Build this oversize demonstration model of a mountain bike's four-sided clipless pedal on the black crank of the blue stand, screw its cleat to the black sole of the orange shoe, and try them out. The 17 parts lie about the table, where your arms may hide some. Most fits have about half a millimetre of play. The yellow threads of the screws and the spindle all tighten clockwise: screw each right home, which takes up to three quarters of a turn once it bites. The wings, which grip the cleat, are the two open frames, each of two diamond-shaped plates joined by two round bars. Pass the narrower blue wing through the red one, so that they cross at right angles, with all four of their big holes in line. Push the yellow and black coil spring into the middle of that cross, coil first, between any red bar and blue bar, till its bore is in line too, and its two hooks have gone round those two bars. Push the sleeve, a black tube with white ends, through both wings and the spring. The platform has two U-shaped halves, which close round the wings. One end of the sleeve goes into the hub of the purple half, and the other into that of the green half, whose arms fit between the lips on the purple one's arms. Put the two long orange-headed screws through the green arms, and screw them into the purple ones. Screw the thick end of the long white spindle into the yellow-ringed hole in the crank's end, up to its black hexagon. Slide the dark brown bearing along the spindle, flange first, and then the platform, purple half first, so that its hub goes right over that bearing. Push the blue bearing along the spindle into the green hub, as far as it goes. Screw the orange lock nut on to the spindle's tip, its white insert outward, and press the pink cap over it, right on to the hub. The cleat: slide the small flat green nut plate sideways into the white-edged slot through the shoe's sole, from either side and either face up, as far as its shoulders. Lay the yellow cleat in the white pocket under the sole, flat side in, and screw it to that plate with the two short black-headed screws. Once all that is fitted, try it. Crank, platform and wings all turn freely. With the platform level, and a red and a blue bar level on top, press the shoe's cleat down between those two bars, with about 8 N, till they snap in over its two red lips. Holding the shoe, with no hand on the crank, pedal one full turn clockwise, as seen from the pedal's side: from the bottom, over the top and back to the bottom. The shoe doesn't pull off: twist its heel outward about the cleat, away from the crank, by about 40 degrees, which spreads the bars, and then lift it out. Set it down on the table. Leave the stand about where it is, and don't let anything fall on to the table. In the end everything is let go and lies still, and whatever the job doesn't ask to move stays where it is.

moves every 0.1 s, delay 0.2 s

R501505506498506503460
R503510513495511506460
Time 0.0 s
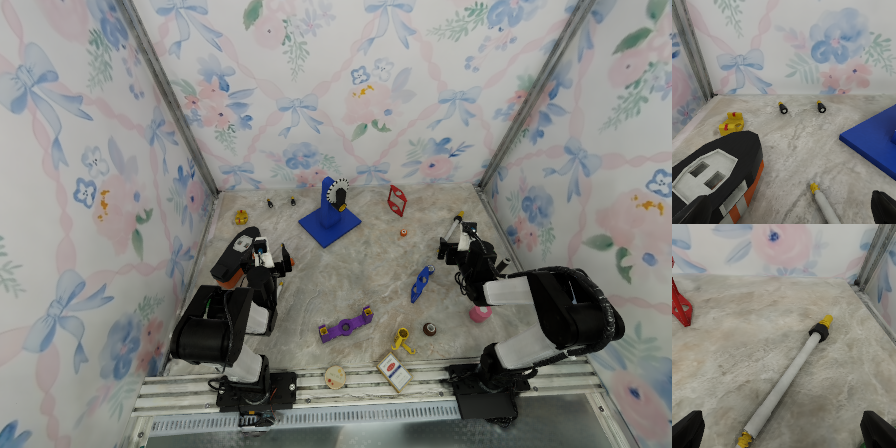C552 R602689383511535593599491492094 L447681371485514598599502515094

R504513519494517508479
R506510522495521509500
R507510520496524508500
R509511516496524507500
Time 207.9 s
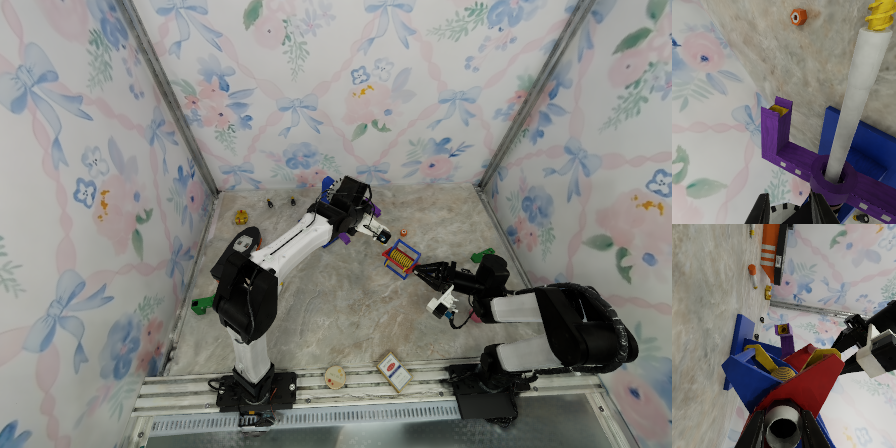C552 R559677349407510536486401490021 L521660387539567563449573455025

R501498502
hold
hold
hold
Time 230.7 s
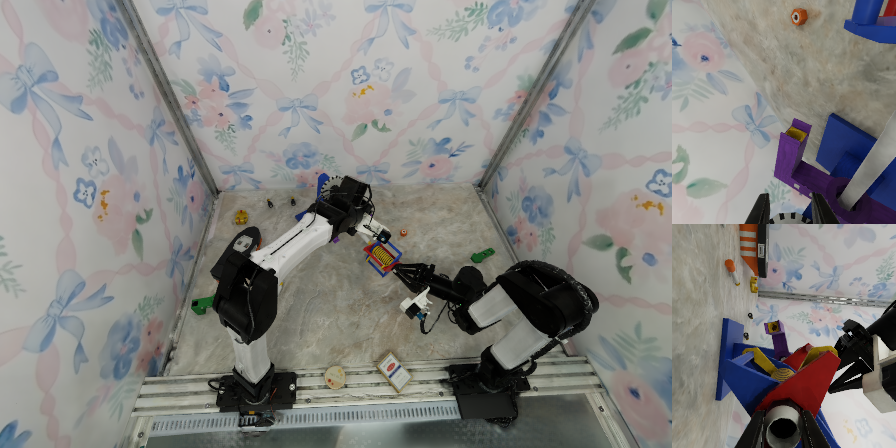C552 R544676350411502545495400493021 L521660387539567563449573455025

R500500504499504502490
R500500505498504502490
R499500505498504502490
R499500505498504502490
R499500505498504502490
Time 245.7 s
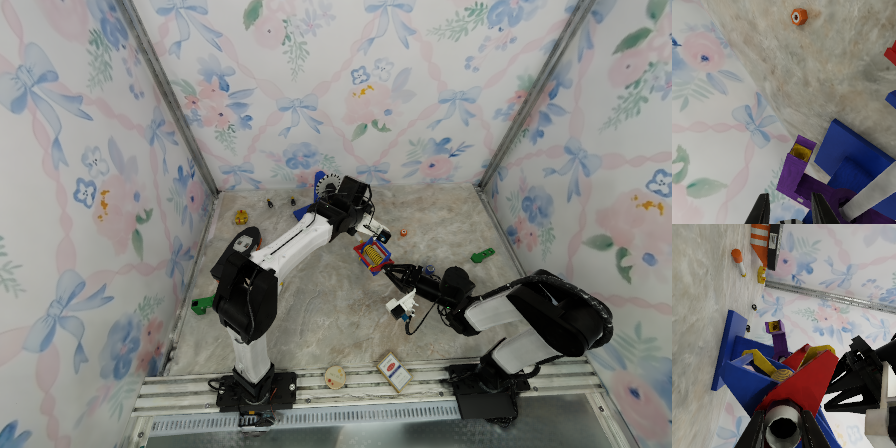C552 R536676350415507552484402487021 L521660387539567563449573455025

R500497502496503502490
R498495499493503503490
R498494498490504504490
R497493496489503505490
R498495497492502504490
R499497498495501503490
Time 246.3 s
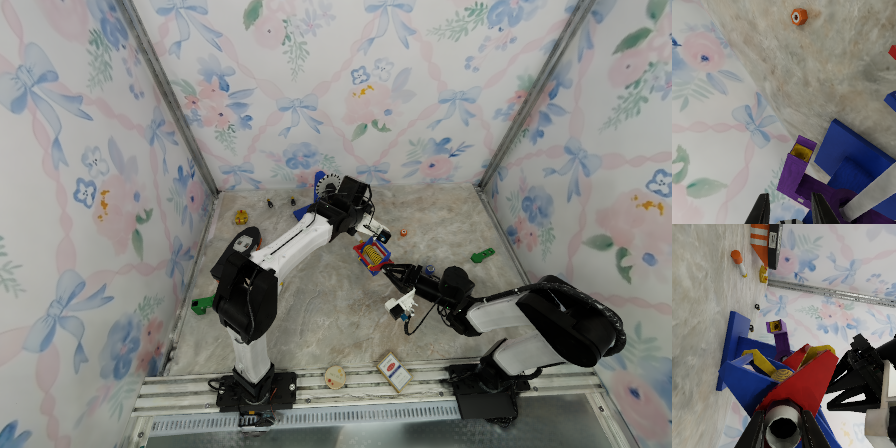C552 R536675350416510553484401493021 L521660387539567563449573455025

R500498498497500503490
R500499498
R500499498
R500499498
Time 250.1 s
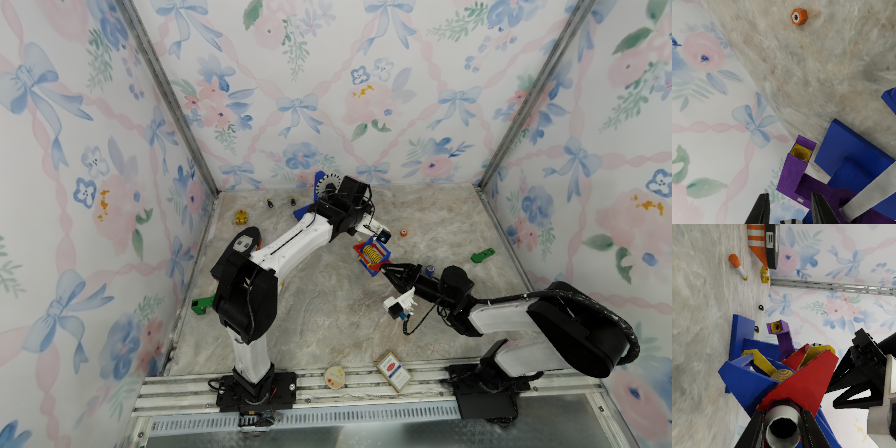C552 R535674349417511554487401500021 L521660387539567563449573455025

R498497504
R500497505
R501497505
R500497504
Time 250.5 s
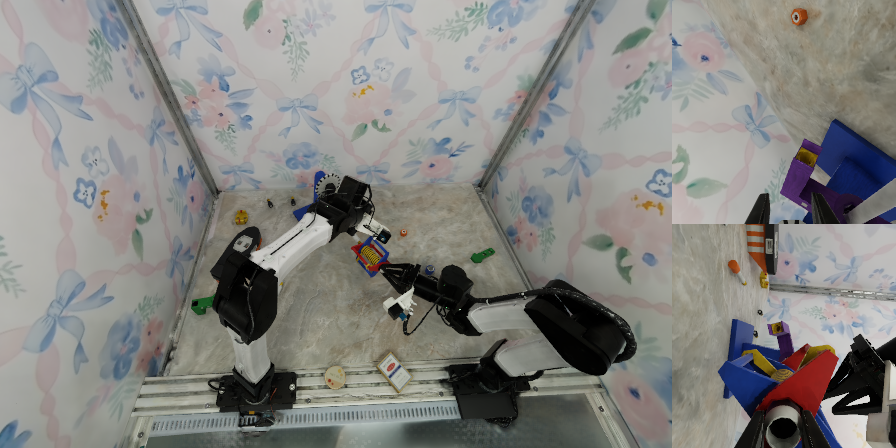C552 R534674349415511552487401500021 L521660387539567563449573455025

R501497504
R501497504
R501497504
R501497504
R501497504
R500498504500502501490
R499499504500502502490
R499500503500502504490
R500500504500503505490
R501500503500503505490
R502500503500504505490
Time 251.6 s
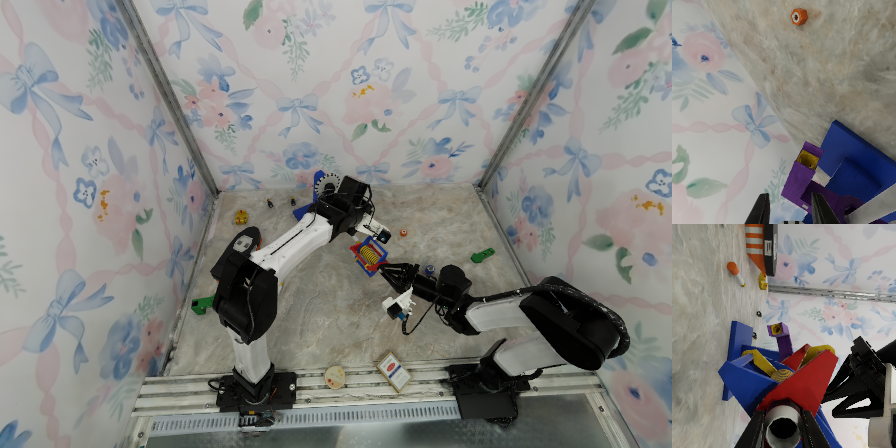C552 R533674349415509551488401499021 L521660387539567563449573455025

R503500502499504506490
R504501502499504506490
R505501502499505506490
R506501502499505506490
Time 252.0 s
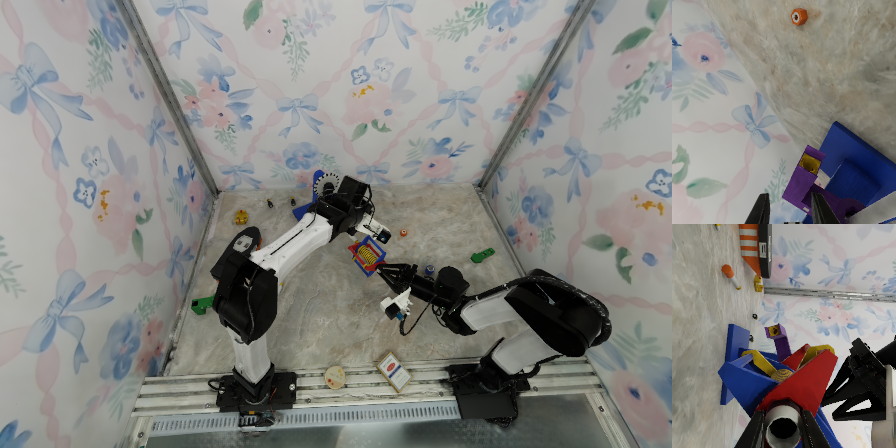C552 R532675349414506551492400499021 L521660387539567563449573455025

R507502502499506506490
R507502502499506506490
R507501502499506505490
R507500502499506504490
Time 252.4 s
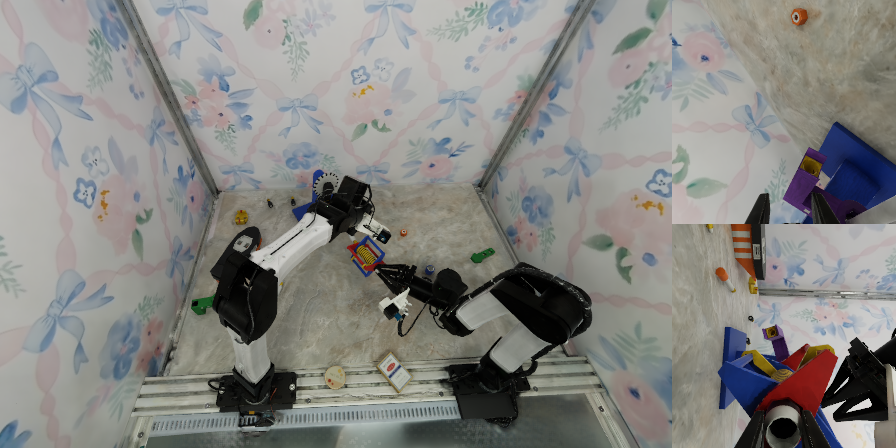C552 R531675349414503551496400499021 L521660387539567563449573455025

R508499501499506503490
R508498501499506503490
R507497501499505502490
R507497501499505502490
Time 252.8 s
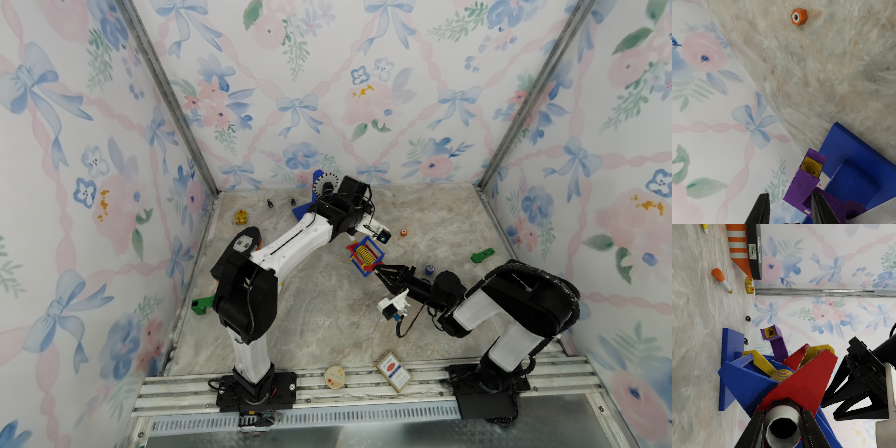C552 R530676349414501551498400499021 L521660387539567563449573455025

R507497501499505502490
R507497501499505502490
R508497501499505502490
R508497501499505502490
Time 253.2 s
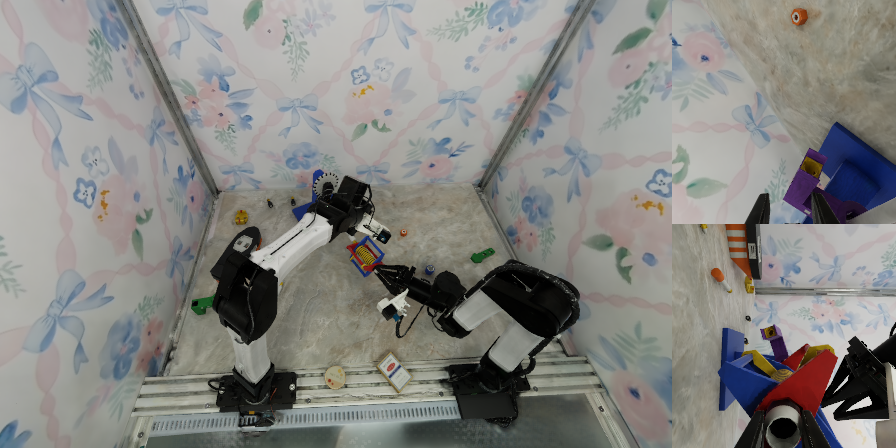C552 R530676349414501552499400499021 L521660387539567563449573455025

R508497501499505502490
R507497501499504502490
R506497500
R503498498
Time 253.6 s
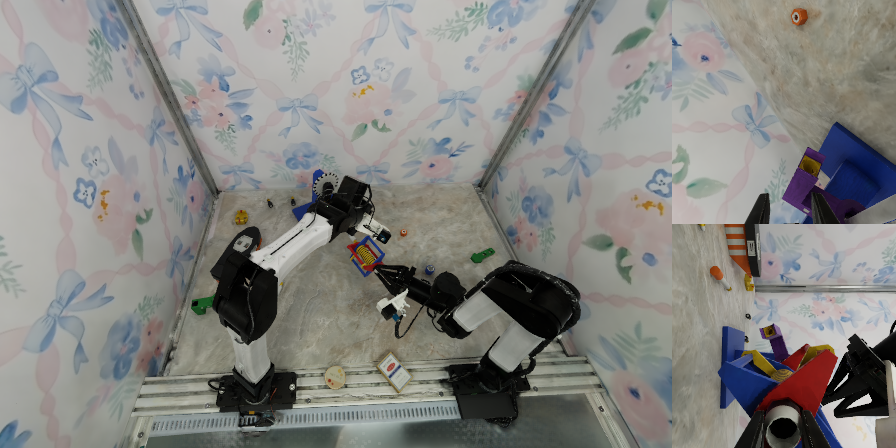C552 R531675349416500554499400500021 L521660387539567563449573455025

R501500497
R500501497
R499501497
R499501497
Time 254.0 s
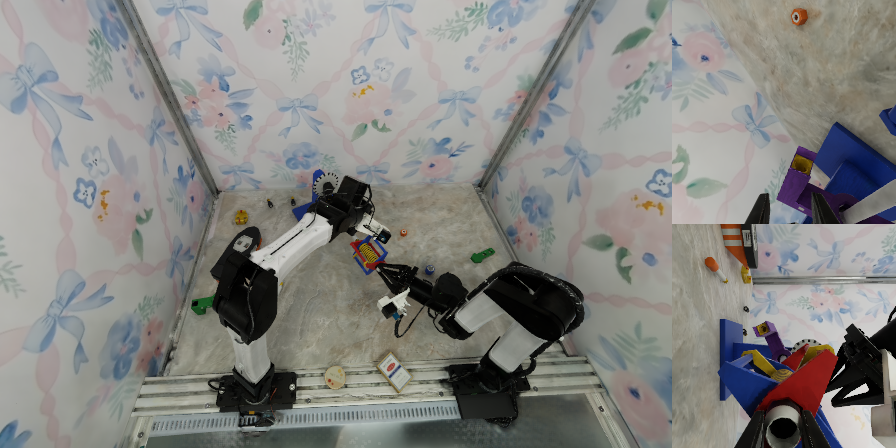C552 R532675350417500556501400500021 L521660387539567563449573455025

R499501497
R498501498
R498501498
R499501499
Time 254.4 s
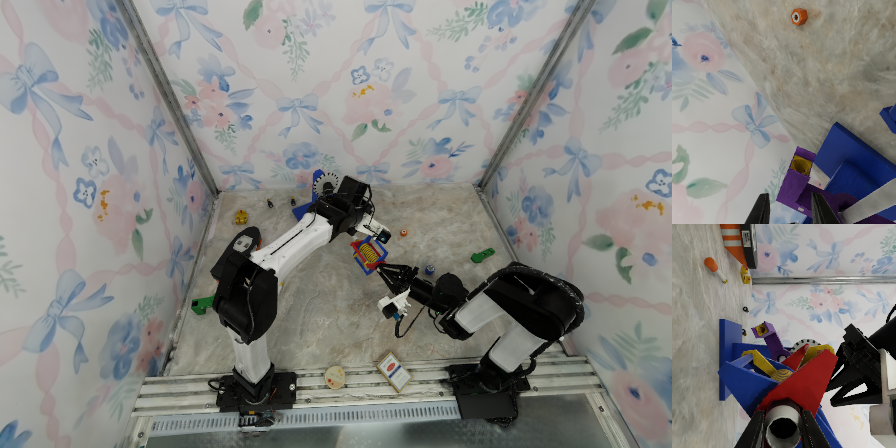C552 R532675350417499556501400500021 L521660387539567563449573455025

R499502499
R499502499
R499502499
R499502499
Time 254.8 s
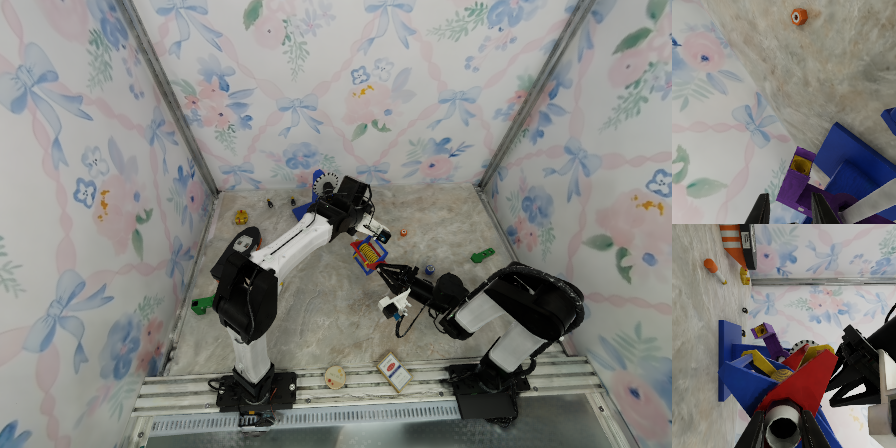C552 R532674350417499555501400500021 L521660387539567563449573455025

R498502500501500497490
R498502501502501495490
R497502502503501493490
R497501504503502492490
R497501505503502492490
R496502506503503492490
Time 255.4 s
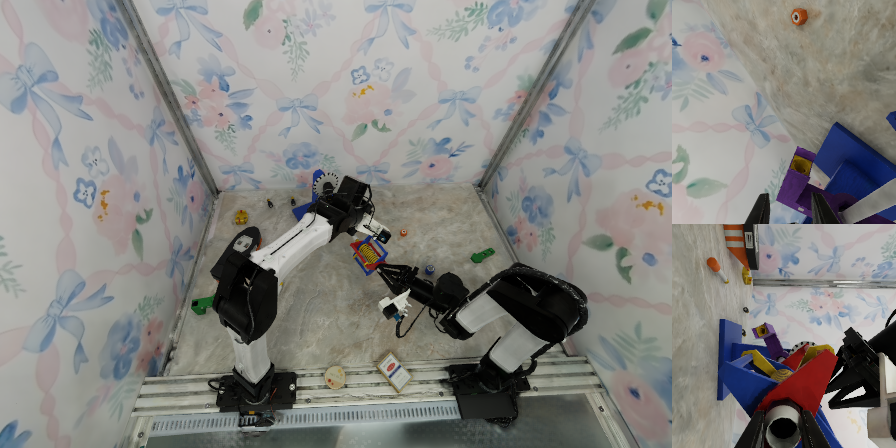C552 R532674350417500555498400498021 L521660387539567563449573455025

R495502506503503492490
R495502506504503492490
R496501505503502494490
R496501504502502495490
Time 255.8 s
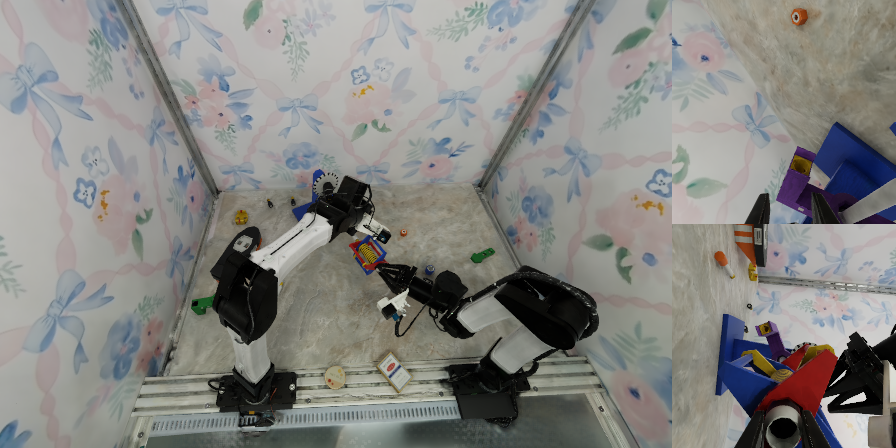C552 R532675350417504556492401495021 L521660387539567563449573455025

R496501503501502497490
R495501503
R496502503
R496502503
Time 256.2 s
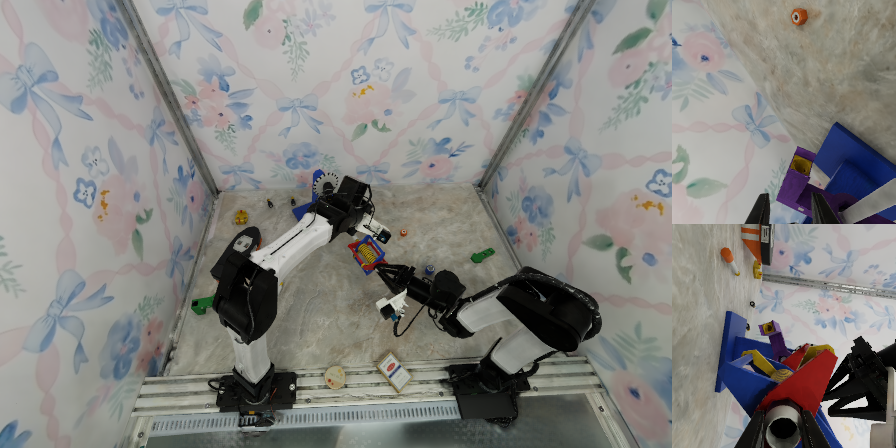C552 R531675350418506557488401493021 L521660387539567563449573455025

R496502503
R496502503
R497502503
R497502503
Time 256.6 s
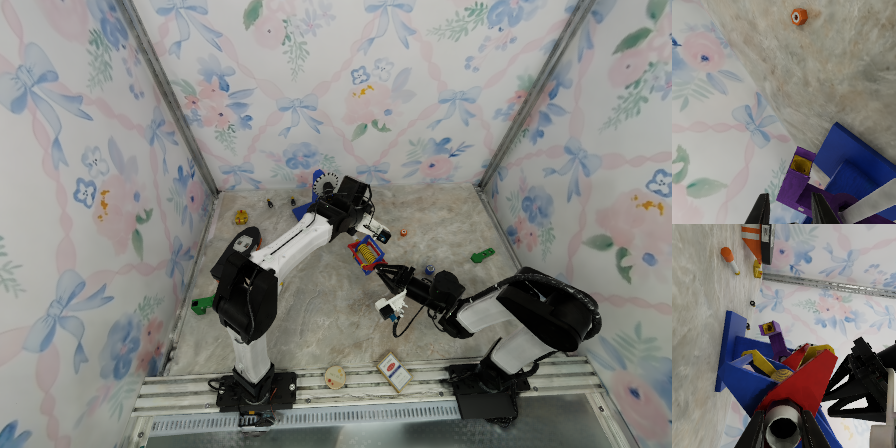C552 R531676350418506557488401493021 L521660387539567563449573455025

R497502503
R497502503
R498502502
R499502501
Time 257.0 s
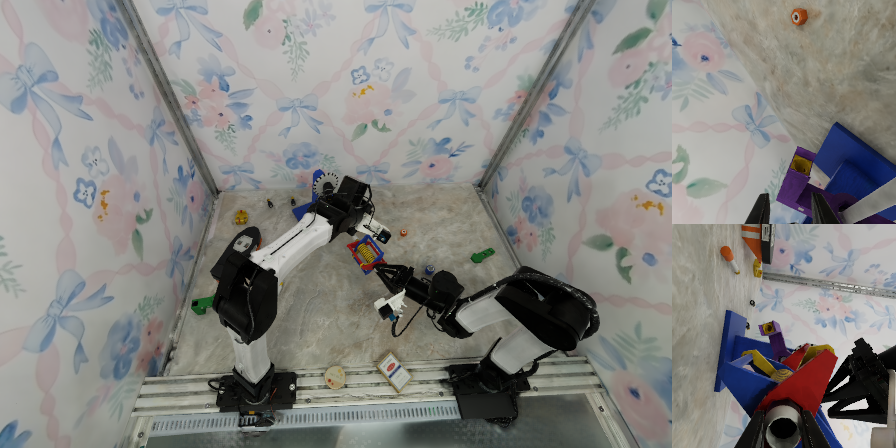C552 R530676350419506558487401492021 L521660387539567563449573455025

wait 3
R500501502
R501500503499499499490
R501500505
R501500505499498499490
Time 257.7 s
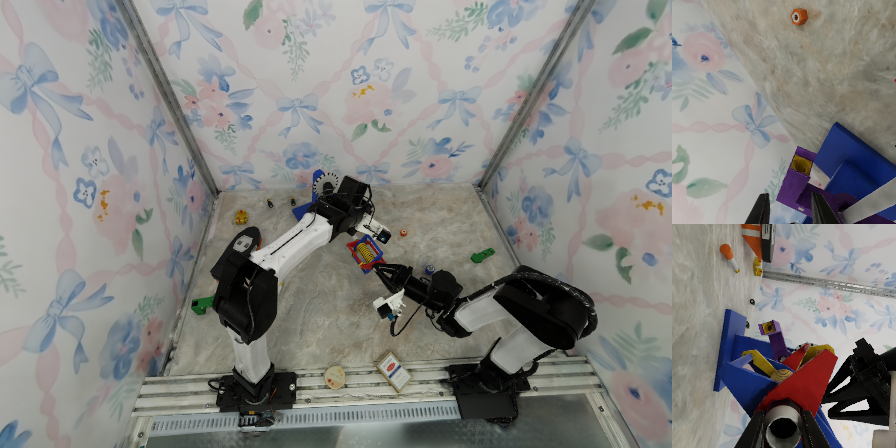C552 R530676351419506558487401492021 L521660387539567563449573455025

R501499504499497499490
R501499504499497499490
R501498505498497499490
R500498506498497498490
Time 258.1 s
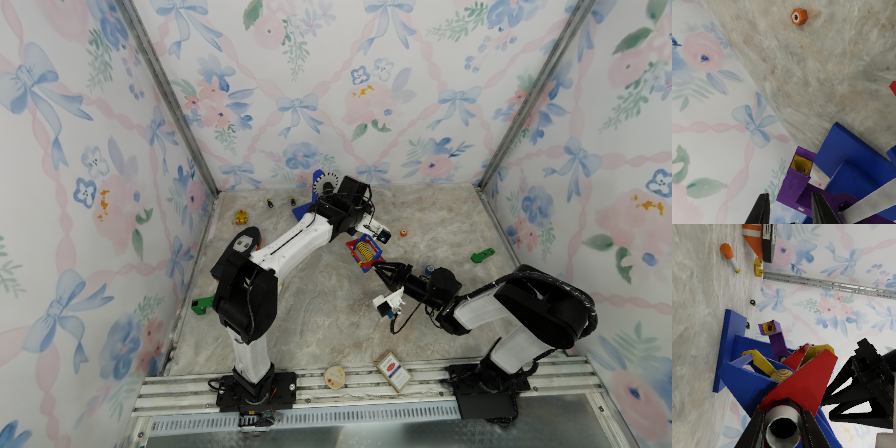C552 R529676352418506557487401492021 L521660387539567563449573455025

R501498506
R501499506
R502500506
R503501502
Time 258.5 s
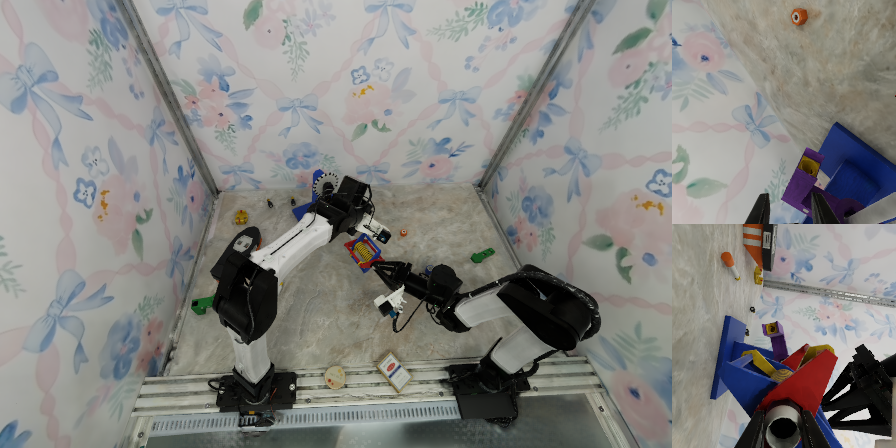C552 R529675352416507554486401492021 L521660387539567563449573455025

R504501502
R504500501
R503501501
hold
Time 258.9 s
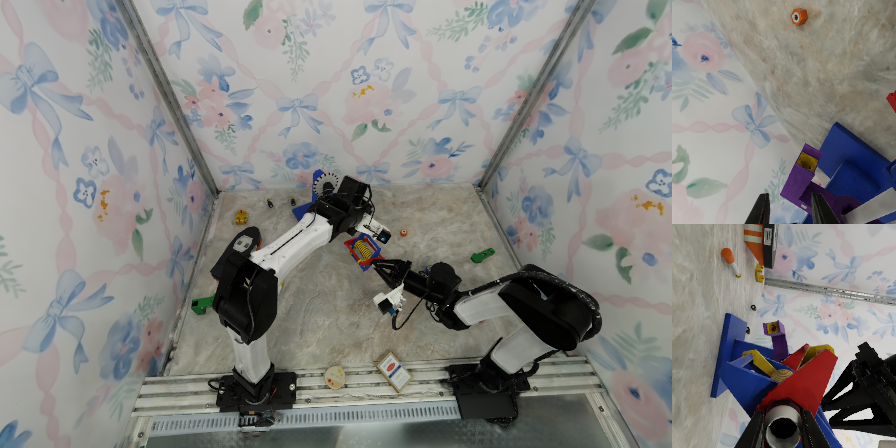C552 R529675354416508554485401492021 L521660387539567563449573455025

hold
hold
hold
hold
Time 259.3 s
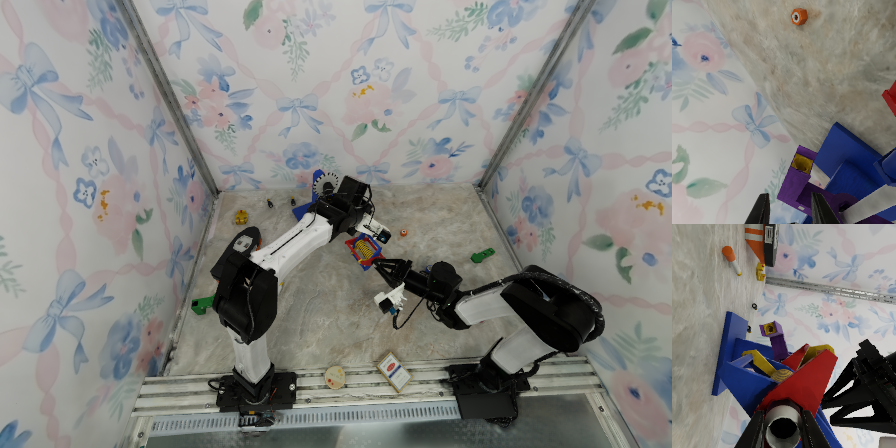C552 R529675354417509554485401493021 L521660387539567563449573455025

R497501501500502501490
R494502502501503502490
R493502505501503502490
R493502508501504502490
R493501509500503502490
R494501510
R494501510
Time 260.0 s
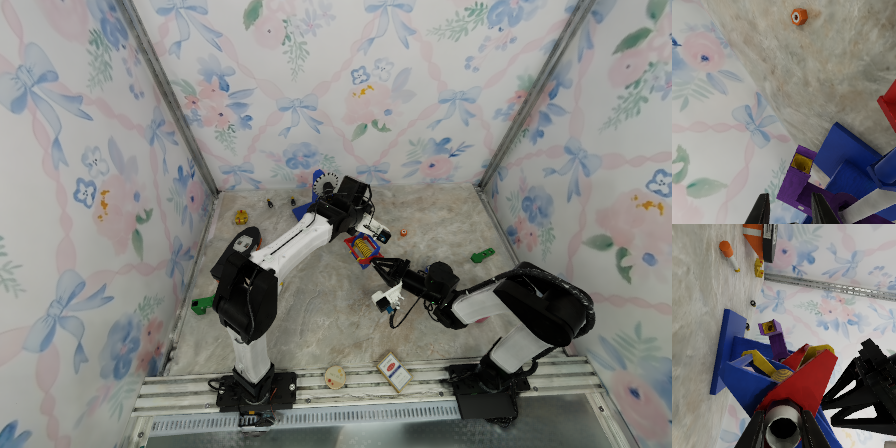C552 R528675355418507556486401492021 L521660387539567563449573455025

R495501510
R492501514
R489501517
R488500521
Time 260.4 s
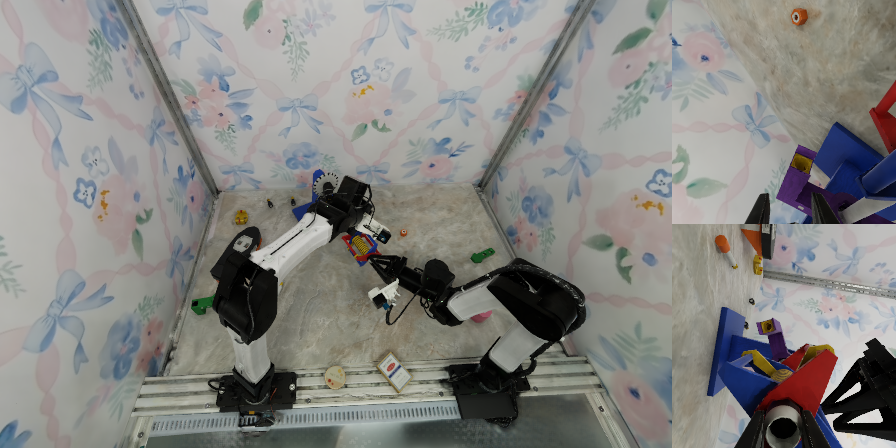C552 R526675358418507557486401492021 L521660387539567563449573455025

R488500522
R488501522
R488501522
R488501521
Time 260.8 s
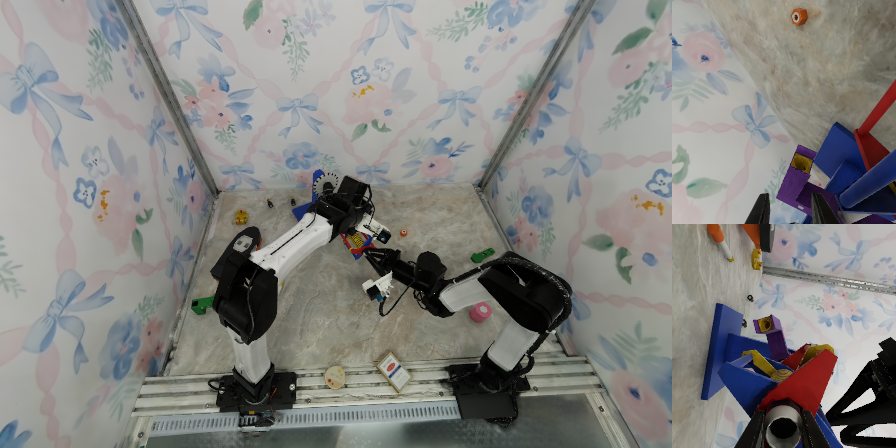C552 R523675364419507558486401492021 L521660387539567563449573455025

R488501521
R488501520
R489501517
R490501514
